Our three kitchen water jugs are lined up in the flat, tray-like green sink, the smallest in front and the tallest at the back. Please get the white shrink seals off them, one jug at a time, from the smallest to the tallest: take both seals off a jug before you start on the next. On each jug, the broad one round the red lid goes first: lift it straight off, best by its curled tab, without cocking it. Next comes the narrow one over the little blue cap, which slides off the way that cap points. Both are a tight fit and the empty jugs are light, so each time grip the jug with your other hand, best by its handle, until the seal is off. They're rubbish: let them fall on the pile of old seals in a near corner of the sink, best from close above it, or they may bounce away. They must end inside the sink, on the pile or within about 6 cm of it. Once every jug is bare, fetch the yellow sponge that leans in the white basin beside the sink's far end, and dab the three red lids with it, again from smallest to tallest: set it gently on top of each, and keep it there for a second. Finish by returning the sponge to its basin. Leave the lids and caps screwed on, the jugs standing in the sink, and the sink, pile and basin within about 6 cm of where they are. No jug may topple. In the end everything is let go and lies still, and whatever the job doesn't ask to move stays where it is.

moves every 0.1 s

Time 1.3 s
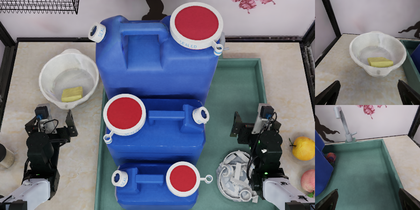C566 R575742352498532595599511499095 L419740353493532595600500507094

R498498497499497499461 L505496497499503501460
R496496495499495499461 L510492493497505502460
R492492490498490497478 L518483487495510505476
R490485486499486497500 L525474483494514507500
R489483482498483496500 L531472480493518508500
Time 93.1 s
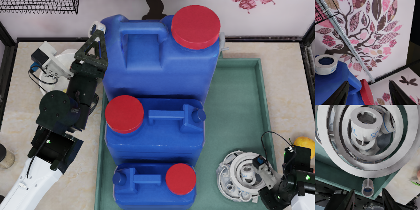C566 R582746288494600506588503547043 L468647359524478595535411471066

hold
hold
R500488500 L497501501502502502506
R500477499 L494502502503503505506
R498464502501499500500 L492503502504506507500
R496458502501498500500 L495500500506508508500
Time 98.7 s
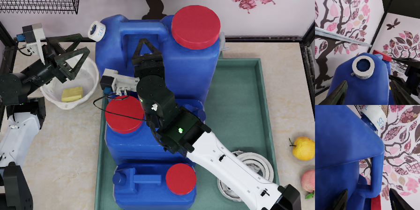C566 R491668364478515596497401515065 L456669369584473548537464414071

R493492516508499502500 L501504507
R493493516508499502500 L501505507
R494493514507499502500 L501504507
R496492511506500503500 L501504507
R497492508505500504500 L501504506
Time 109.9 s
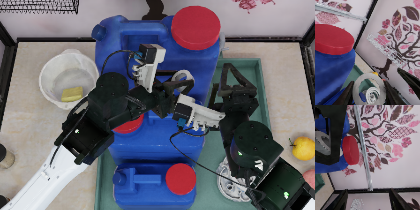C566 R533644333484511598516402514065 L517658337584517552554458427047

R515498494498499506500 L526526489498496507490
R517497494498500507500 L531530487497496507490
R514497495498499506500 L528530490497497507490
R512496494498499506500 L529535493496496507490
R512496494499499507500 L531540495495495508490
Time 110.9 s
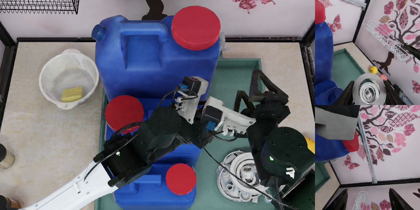C566 R546644329487515598525405518065 L536671324579527555561461431047

R508493496500500507500 L529538493497497507490
R507493496500499507500 L528539494497496506490
R507494496500499507500 L527537494498496506490
R510495496499500508500 L530540493498495506490
R506494496500500507500 L527536494498496505490
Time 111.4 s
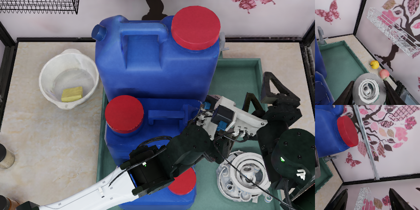C566 R551644327489516598529406519065 L546684319576536555565464433047

R505494497500500508500 L527536494499497504490
R505495498500500508500 L526534496499496503490
R507496498500500508500 L529537495499496504490
R505495498500500507500 L524534498499496504490
R503495497501499507500 L526536495499497504490
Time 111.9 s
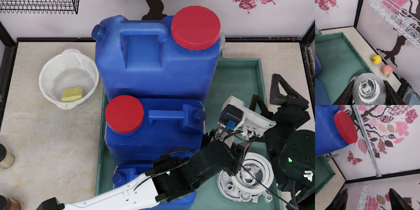C566 R554644326490517598534408520065 L554697315572542555569467436047

R503496498500499508500 L525534494500497503490
R504498499500500508500 L527538494500496503490
R503498500500500507500 L524532495500497503490
R501499500500500507500 L523536495500497503490
R502500501499500507500 L523536496500496503490
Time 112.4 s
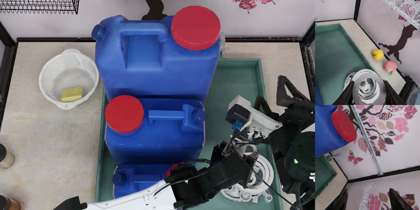C566 R556644326491518598540410520065 L561708312568547556572470437047

R503502501499500507500 L525540495501496503490
R501501501499500506500 L521535496501497503490
R500501500499500507500 L520539494500497503490
R500503501499500507500 L521539495500497503490
R502503501499500507500 L524543495500496503490
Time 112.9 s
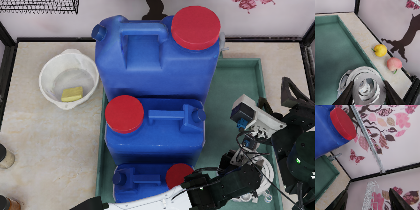C566 R558645325492519598544413520065 L568721309565550557575472439047

R501502502499500506500 L520538495500497503490
R500504502499500506500 L518541494500497503490
R499506503498499506500 L516538495501497503490
R500506503498500506500 L517536496501497502490
R500505503498500506500 L515536495501497503490
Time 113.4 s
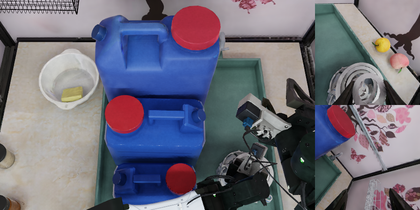C566 R560646325493520598548415520065 L573732307562553557576475441047

R498505503499499505500 L513533495501498503490
R498504503499499504500 L511528497501498502490
R498504503499499504500 L509524498
R497502503499499504500 L508522498
R497502503500499504500 L508522497501498502490
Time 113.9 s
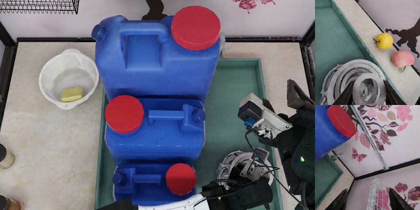C566 R561647325493521598551416521065 L575738306561555558577476441047

R497502503500499504500 L508522497
R498502503500500504500 L508523496
R498501503500500503500 L505525497501498503490
R499499502 L505523498501498503490
R499499502 L504520498
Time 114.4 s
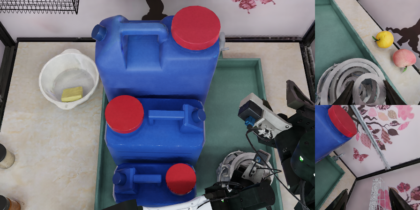C566 R560648325493522597553418522065 L577741305560555558578476442047

R499499502 L503517498
R499499502 L502516498501499502516
R499499502 L502516498501499502516
R499499502 L502516498501499502515
R499499502 L502515498
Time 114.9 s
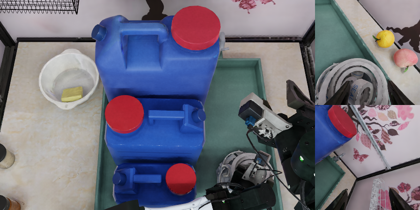C566 R560647325492521597553418522065 L577743305559555559579478442061

R499500502 L502511499
L501504500
hold
hold
hold
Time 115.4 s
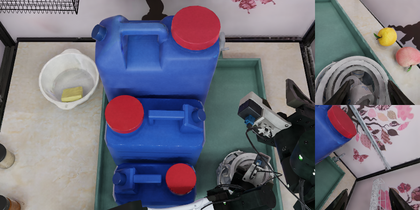C566 R560648326492521597553418522065 L577745305558555560579479443061

hold
R501501500499500501500 L496490500499500500526
R502503500499501502500 L491480501499499501526
R503505500498501504500 L484468501498498501513
R503507500498502504500 L479454501498498501500
